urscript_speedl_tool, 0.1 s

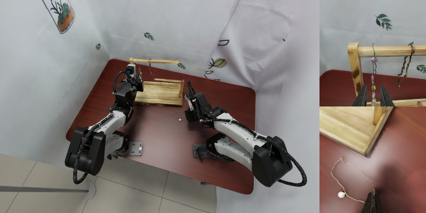R 155 818 387, -21 85 48, 92 1 38, 2. L -124 665 536, 14 7 99, 99 0 -14, 18. Camera 862, -1 89 46, 100 1 0

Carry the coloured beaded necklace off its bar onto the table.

speedl(in_tool([-0.020, 0.031, 0.005, -0.05, -0.04, 0.02]), a=5) # right
rq_move(255) # right
speedl(in_tool([0.000, 0.000, 0.000, 0.00, 0.00, 0.00]), a=5) # left
rq_move(203) # left
